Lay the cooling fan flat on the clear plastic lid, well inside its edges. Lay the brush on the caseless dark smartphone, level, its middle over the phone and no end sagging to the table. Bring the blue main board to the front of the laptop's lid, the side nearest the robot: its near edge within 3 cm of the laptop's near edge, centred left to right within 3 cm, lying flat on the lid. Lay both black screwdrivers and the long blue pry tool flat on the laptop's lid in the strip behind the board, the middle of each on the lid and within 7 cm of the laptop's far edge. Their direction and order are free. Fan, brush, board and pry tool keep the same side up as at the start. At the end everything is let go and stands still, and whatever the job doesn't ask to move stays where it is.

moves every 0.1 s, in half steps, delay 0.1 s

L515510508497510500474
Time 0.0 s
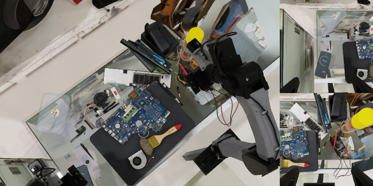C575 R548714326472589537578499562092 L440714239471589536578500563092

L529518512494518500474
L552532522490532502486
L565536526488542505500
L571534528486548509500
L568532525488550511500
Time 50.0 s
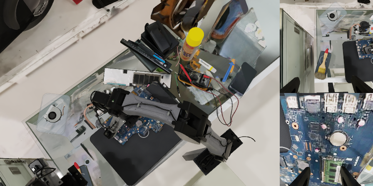C575 R489775297510599496423511563050 L440714239471589536578500562091

R505502497497500497484
R508502494497500497484
R509502492495500496484
R509502492495500496484
R512502489494500495486
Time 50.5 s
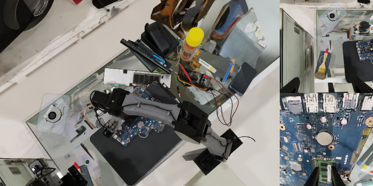C575 R488775298509600498422508563019 L440714239471589536578500562091

R515502489494500495489
R511502491495500496493
R508502491495500496500
R508502491495502496500
R508502491
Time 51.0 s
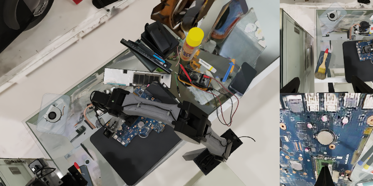C575 R489775297510599497423510563000 L440714239471589536578500562091

R507502492
R507502492
R507502492
R505502494
R507502492
R507502492
R507502492
R505502494
R507502492
R505502494
R505502494
R505502494
R505502494
R504502493
R505502494
R504502493
R502502494
R502502494
R502502494
R502502494
R502502494
R502502494
R502502494
R502502494
R502502494
R501500496
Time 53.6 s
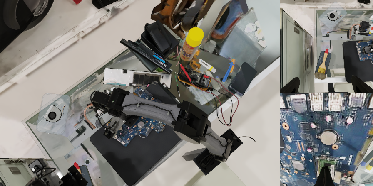C575 R490775297511599496423511563000 L440714239471589536578500562091

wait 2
R501510496
R502522494
R512524486
R520524477
R529524467
R536524459497498495500
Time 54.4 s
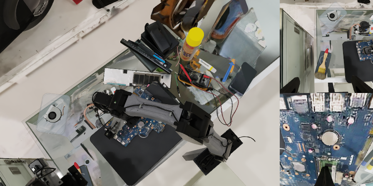C575 R490776296508600497423508564000 L440714239471589536578500562091

R533508462495498493500
R528492468494498492500
R518476486495498496540
R513460498496498499540
R498452520499498510540
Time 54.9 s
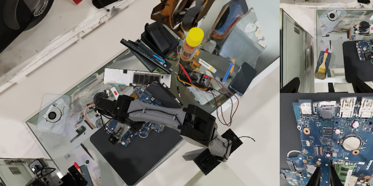C575 R496776291513599495423513562028 L440714239471589536578500562091

R475446544507496522540
R470452546509496524538
R459458549513498527518
R466462539514496523500
R469464529513494522500
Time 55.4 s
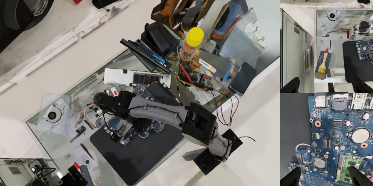C575 R497773292514599490423517562086 L440714239471589536578500562091

R469464529514496520500
R471464527514496520500
R472464529514496520500
R472464529514496520500
R473464527513496519500
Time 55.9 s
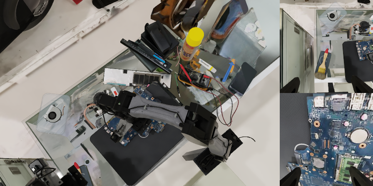C575 R497773292513599491423516562086 L440714239471589536578500562091

R473462527513496519500
R473462527513496519500
R473462527513496519500
R473464527513496519500
R473464527513496519500
R476466524511498518500
R479466524512498516500
R480468523511498515500
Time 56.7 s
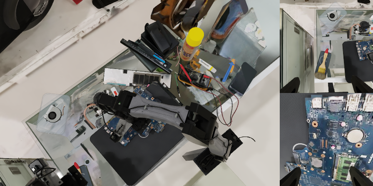C575 R496773292512599492422514561086 L440714239471589536578500562091

R480468523511498515500
R480468523511498515500
R480468523511498515500
R482468521511498515500
R482468521511500515500
R482468521511500515500
R482468521511500515500
R482470521511500515500
R482470521511500515500
R483474520508500512500
R485480517506500511500
R487482515505500510500
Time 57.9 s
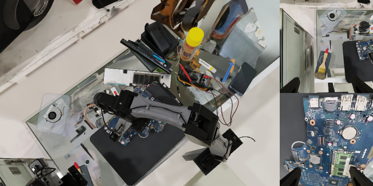C575 R495771293509599494422511561086 L440714239471589536578500562091

R488484514506498508500
R488484514506498508500
R488484514506498508500
R483484517509498514500
R477484520514498520500
R480486517513500519500
R484494515514500518500
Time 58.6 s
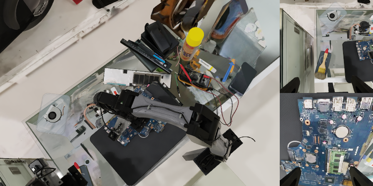C575 R493769295503600497421505561086 L440714239471589536578500562091

R485502517515500516500
R487508515514500515500
R484508515515500516500
R482508514514500518500
R485506511512500513500
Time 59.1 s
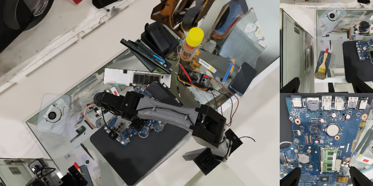C575 R491770297495600503421494561086 L440714239471589536578500562091

R486510509509500511500
R489512506506500508500
R495514503506500505500
R496514502505500504500
R496516502
